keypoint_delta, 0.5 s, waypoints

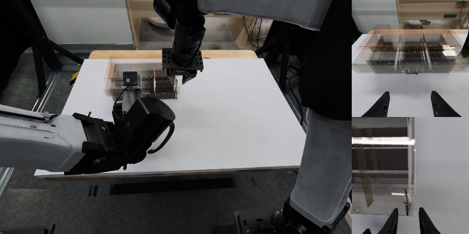R 17 344 376, -9 98 16, 99 8 7, 31. L -89 363 297, -9 39 92, 100 2 8, 59. Camera 460, 3 82 57, 100 -3 0

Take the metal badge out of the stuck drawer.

R500500501499498508489499508 L500500500496500499505500500
